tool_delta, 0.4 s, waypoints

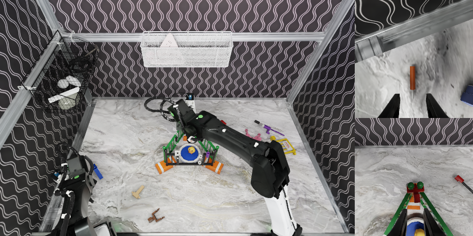R 46 707 569, 4 67 75, 100 -1 -4, 23. L -394 835 302, -46 87 19, 38 0 93, 38. Camera 891, -1 78 63, 100 1 0

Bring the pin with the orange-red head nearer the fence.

R501499500500500500501 L503507518496504499490
